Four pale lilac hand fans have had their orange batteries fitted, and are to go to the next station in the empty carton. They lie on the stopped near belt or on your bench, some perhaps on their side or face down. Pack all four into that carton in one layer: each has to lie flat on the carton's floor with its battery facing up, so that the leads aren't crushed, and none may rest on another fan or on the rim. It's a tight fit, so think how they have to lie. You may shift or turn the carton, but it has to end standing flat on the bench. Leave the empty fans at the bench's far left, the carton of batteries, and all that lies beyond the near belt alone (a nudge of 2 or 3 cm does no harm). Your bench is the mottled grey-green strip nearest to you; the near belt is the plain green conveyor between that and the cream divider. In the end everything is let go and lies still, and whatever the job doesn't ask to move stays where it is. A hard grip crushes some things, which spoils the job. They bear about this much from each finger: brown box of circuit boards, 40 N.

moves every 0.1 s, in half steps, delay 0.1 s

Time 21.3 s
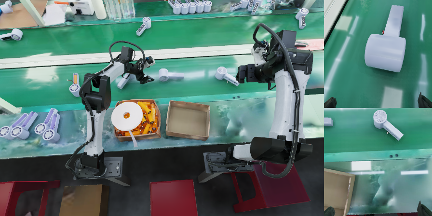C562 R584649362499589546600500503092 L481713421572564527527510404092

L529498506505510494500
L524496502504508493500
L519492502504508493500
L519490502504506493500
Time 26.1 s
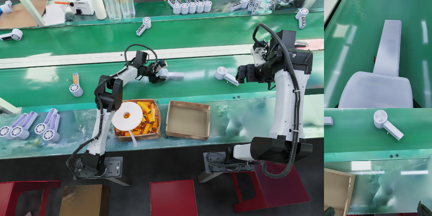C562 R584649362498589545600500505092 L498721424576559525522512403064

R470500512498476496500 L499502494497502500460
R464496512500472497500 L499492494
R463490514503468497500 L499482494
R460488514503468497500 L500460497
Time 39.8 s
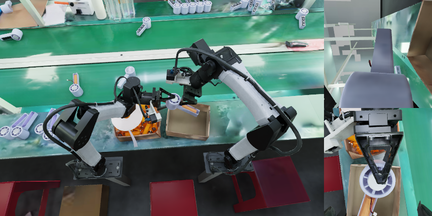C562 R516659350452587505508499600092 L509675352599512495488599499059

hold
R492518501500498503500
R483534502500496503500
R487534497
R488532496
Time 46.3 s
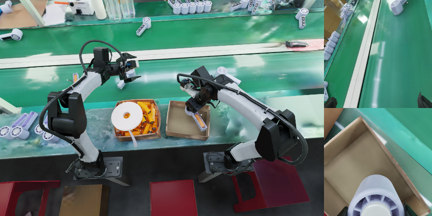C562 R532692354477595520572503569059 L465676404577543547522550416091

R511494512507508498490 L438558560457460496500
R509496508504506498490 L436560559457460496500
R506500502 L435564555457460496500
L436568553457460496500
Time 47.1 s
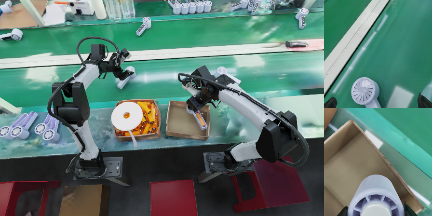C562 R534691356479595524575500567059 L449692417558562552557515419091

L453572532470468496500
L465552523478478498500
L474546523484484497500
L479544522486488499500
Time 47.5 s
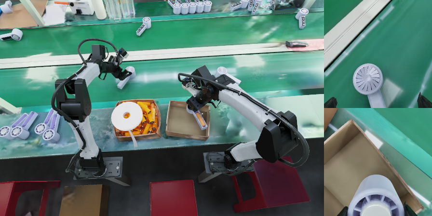C562 R534691356479595524575500567059 L445698420552568552567506426091

L481548520486488499500
L482550519486490499500
L485546516488492498500
L485544516488492498500
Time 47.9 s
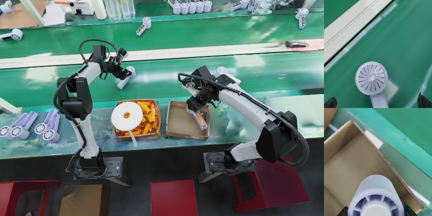C562 R534691356479595524575500567059 L444702422550570552570503429091

L486542514490492500500
L486542517490492500500
L487538515491494498500
L490532512493498499500
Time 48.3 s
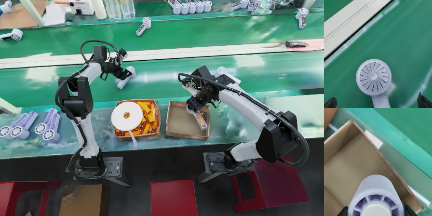C562 R534691356479595524575500567059 L443704423548571551573501431091

L491528511494498498500
L491526511
L491528508
L491528508
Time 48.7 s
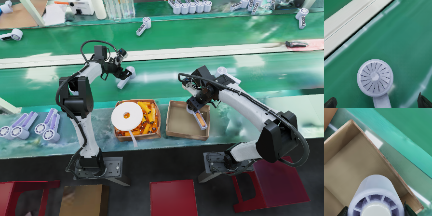C562 R534691356479595524575500567059 L443705423548571551573500432091

L492524504
L493512502
hold
hold
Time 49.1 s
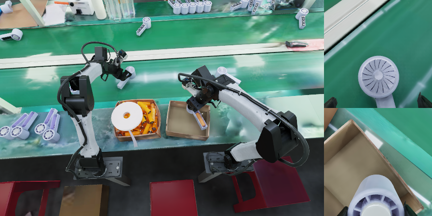C562 R534691356479595524575500567059 L442708424547572550574499432091

hold
hold
hold
hold
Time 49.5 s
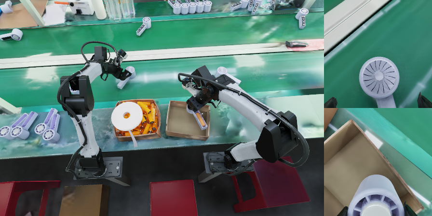C562 R534691356479595524575500567059 L442708424548572550573498432091

hold
R501508498501500498490
R504516498504502498490
R503526500
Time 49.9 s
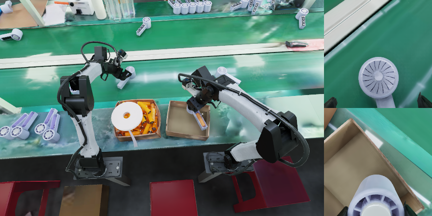C562 R534692355479595524575500566059 L442708424548572550573498432091

R500530500
R497534500
R497536500
R498538499
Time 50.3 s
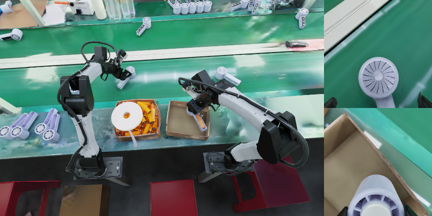C562 R535697355479594526575498566059 L442708424548572550573498432091

R498542499
R500542500
R501542498497504497490
R515540497495514496490 L509514508502502501500
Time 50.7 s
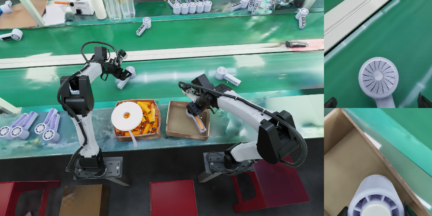C562 R535702355478594528575498566059 L442708424548572550573498432091

R529538496495524496490 L517528514502504501500
R537532499496530499490 L524536522
R539520503498530499490 L526532521
R530508504500526500490 L526518521
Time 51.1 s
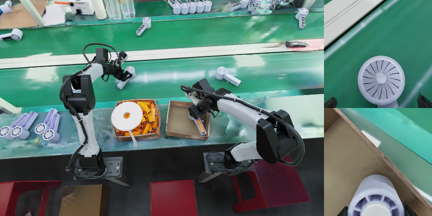C562 R540708354483595527582498557059 L442714426548573549573497432091

R523506506502522501490 L528508520506504499500
R519508505502520501490 L529504518506504499500
R519508502502518501490 L527506517
R513506503500514500490 L525504513
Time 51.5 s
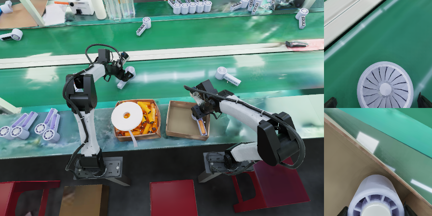C562 R543709354485595529587499549059 L443716428549572549573498431091

R506506505503508500490 L525502510
R501510506 L524500509
R502514504 L521498509
R502514501 L521496506
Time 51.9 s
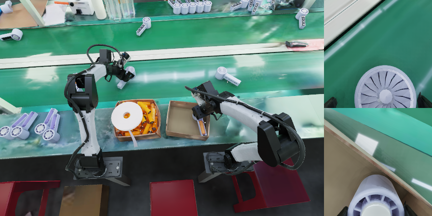C562 R544711354486594530588498547059 L444717429549572549572498431091

R500510503 L519496505
R502508501 L519496505
R500506503 L519496505
R500506503 L516496503
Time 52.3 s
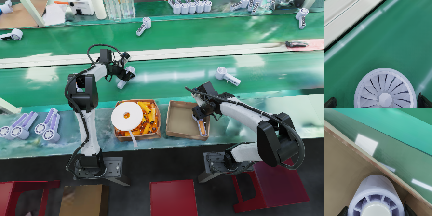C562 R544711354486594530588498547059 L446717429550572549572498430091

R500506503 L507498504
R500506503 L499498504
R500506500 L497500503
R500506500 L496502502
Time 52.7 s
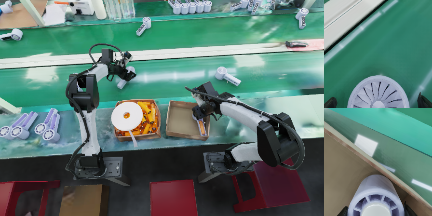C562 R544711355486594531589498546059 L447717429550571549572498430091

R500504500
hold
hold
hold
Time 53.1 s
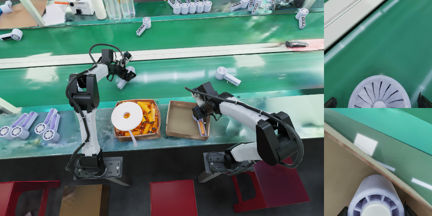C562 R544712355487594530589498546059 L447717430549572549572498430091

hold
R500498500500498500514 L500498500502500501460
R500498500500498500508 L498498499502500501460
R499494502500498500505 L498500499499500502460
R497488503 L498500499499500502460
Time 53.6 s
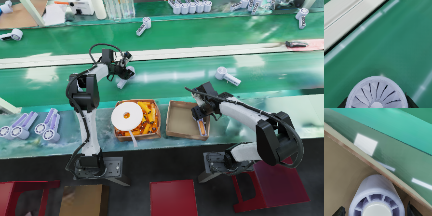C562 R544712355487594530589498546066 L447717430549571550572499431059

R497480503 L498500499500500500460
R495470506 L498500499500500500460
R492456509 L498490499
R491446514 L500480497
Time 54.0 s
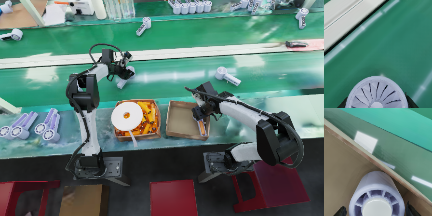C562 R545711353488595528589498546065 L447717430549572550572499431059

R493434515506500502500 L500458497
R493424515507500504500 L500436500
R489426517511498506500 L508418496498498496490
R485434519515498507500 L516400493498496490490
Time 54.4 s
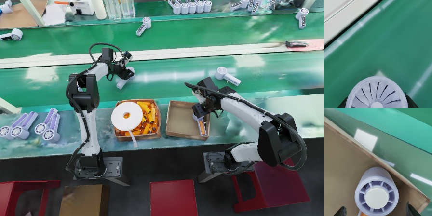C562 R544703354488595527589498546065 L447716427548575544572494431059

R479446519518494510500 L531386487495492481490
R475452521524492512500 L547376477490490474490
R464456525531486515500 L563374467484488466490
R460464524533482517500 L574378463480488461490
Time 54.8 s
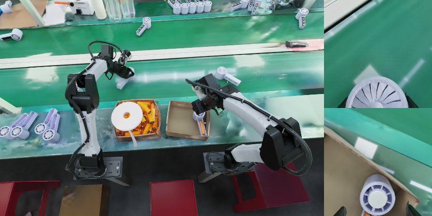C562 R541696359482590539588498547065 L450710423551578537576480438059

R461482512530480514523 L575386458476486460490
R462492505528480513523 L575396455473484460490
R460492501528478513511 L574400454470484460490
R462490500528478513500 L573400451470484460490
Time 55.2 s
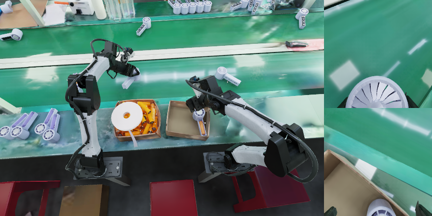C562 R535693364471578555585495552088 L460704415559576527576458451059

R461488497530478511500 L573400451469484462490
R461488494530478511500 L573400449466484462490
R461486491530478511500 L571404447463484462490
R462486490530478511500 L571404447463484462490
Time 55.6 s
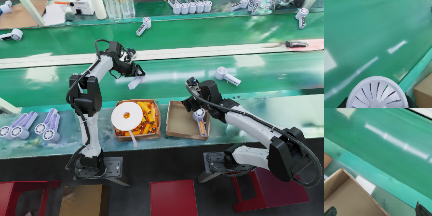C562 R529690367460563567582491557088 L469700407567572516573439470059

R465484487530478511500 L570404449464484465490
R465484482530478511500 L570406446461486466490
R467482481530478511500 L568410442460488467490
R466480478530478511500 L567412443457488467490
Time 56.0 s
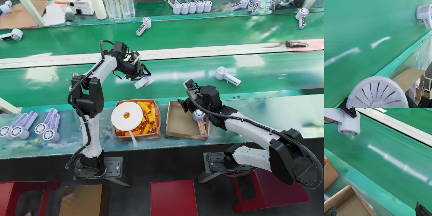C562 R523686368449544574578487561088 L478695400574566506567426492059

R469478475531480510500 L565410442457488467490
R470478473531480510500 L565408442456488469490
R472476472531482510500 L564410441454490471490
R473478473529482508500 L561414438453492472490
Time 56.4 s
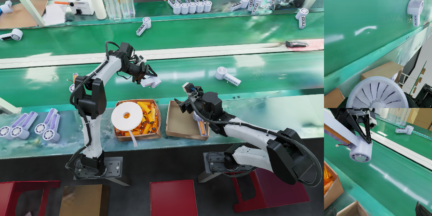C562 R519680366441523577575482563088 L487691393581559496559421515059

R479494475519486502500 L545424451466494478490
R481506482511488499500 L539428455470496480490
R481504485508490499500 L535430457471496482490
R482500488508490499500 L534430458474498481490
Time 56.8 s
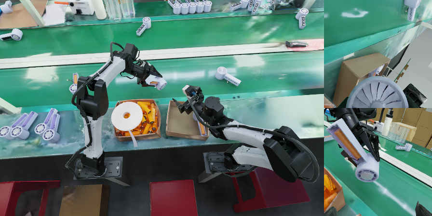C562 R516676365437512577574478564088 L493688389584553489554422533059

R485504487507490498500 L532432461478498482490
R485508490505492497500 L525434463483500483490
R486510491501492496500 L521436465484500485490
R485510493501492496500 L519438467486500486490
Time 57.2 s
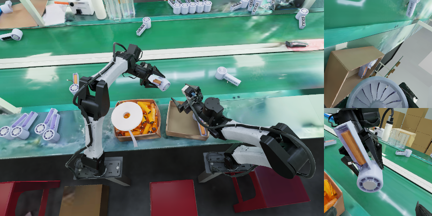C562 R515676365436509576573477564088 L496686386586550485551425543059

R487506494503492497500 L521438465486502486490
R484504495503492497500 L519438464486502486490
R484502495503494497500 L519438467489502486490
R487500494503494500500 L516440471493502487490
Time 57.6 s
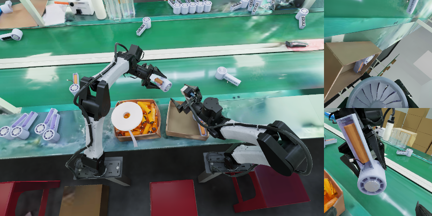C562 R514677365435509576572476565088 L498685384586547482549428549059

R488496496503494500500 L510444475497502487490
R491498495 L508444478500502487490
R491498495 L506446479502504488490
R491498495 L505448478502504488490
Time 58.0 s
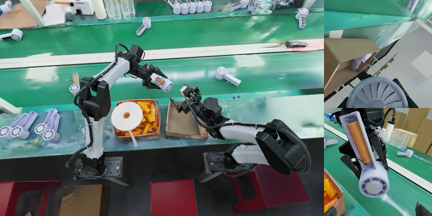C562 R514676365435508576572476565088 L499685383587546482549429551059

R491498495 L506448479503504487490
R493498496 L505454481503504490490
R494498498 L504470485501502493490
R496498499 L502494491
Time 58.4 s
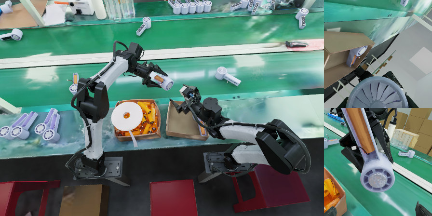C562 R513677364434509574571476566088 L500677381589542482545425548059

L500512497
L499512502
R500496500 L500508503
R499496502 L500508503
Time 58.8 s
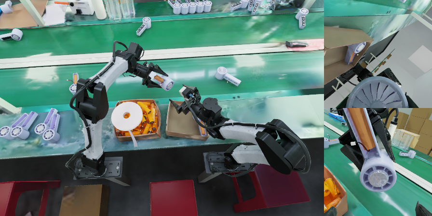C562 R513677364433509574570475567088 L500677380589541481545426550059

R500494503 L500508503
R500494503 L499508502
R500494503 L499506502
R502496501 L499506502
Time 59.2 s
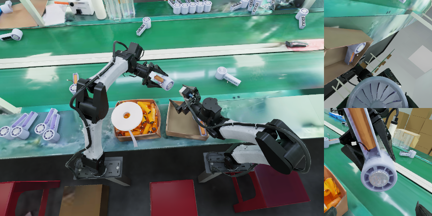C562 R513677364433509574570475567088 L500677381589541481545426549059

L499506502
L499506502
L499506502
L499506502
L499506502
L499506502
L499506502
R487496515500500503500 L499506502
R474494528498498506500 L500504500
R476498527496498505500 L499504502
R478504524495498503500
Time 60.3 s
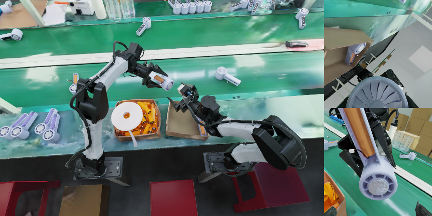C562 R510676367432508573570476567088 L500677381589542481545426549059

R478502524
R479502526
R484504520
R487504515
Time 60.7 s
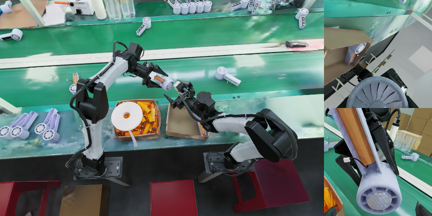C562 R506676371432508573570476568088 L500677381589542481545426549059

R489506514
R487506515
R487506515
R491506511
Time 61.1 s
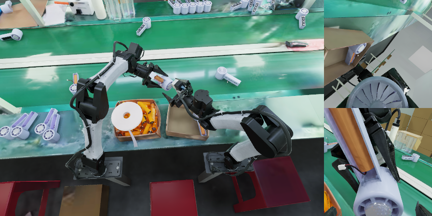C562 R504676373432508573570476568088 L500678381589542481545426550059

R494504508
R494504508
R495504509
R498506506
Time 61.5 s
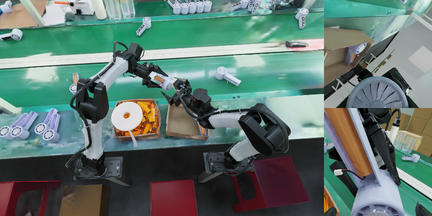C562 R503676374432508573570476568088 L500678381589542481545426550059

R499506504
R500506503
R500506503
R500506503
R500506503
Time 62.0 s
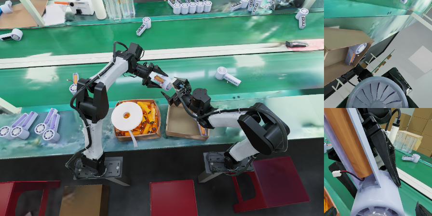C562 R503676374432508573570477568088 L500678381589542481545426550059

R500504503
hold
hold
hold
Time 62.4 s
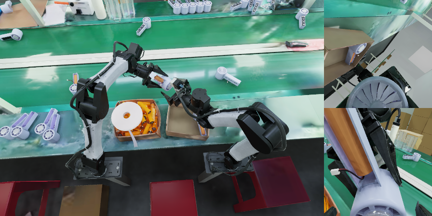C562 R503676375432508573570478568088 L500678381589542481546426550059

hold
R500500500502500501460
R500500500502500501460
R501502498500500500460
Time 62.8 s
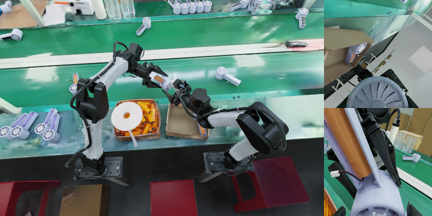C562 R503676375432507573571478567058 L500678381589542481546426550059

R501504498498500499460
R501504498498500499460
R501502498498500499460
L502498501501500498534
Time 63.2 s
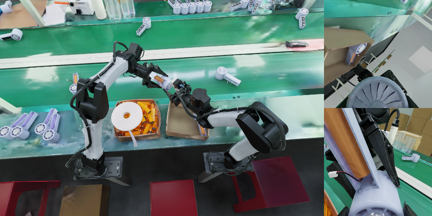C562 R503676375432507573571478567058 L500678381589542481546426550059

L502498501501500498534
L489492504500500500526
R501492498 L477488507
R501492498 L458478510
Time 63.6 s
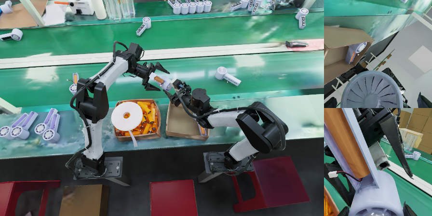C562 R503677375432510573570478568058 L499677379588542479546428551091

R501492498 L440474520
R517500498495502503490 L447482524510498498500
R533506498487504503490 L467492522513500497500
R535510498475506503490 L480500512506500499500
